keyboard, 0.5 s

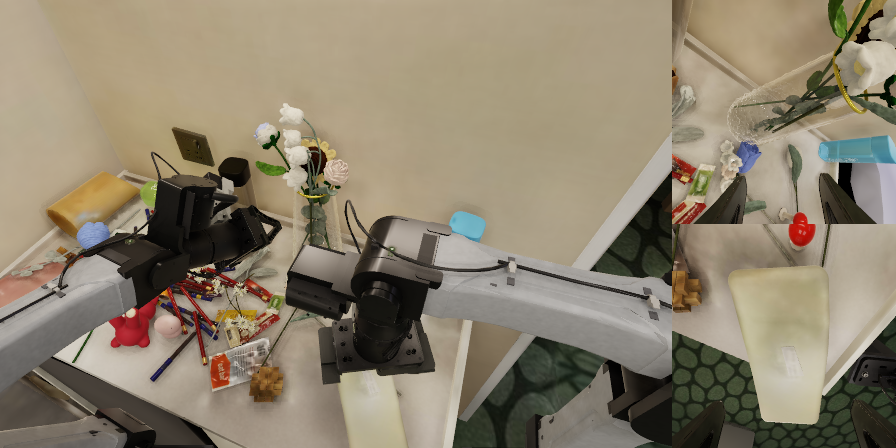R 48 514 211, -1 100 2, 99 0 11, 90. L -124 495 443, 49 55 68, 75 -66 -1, 54. Camera 704, 0 73 68, 100 0 0

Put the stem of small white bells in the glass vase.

R> r1 L> d3 f52 s13 k18 q8 j3
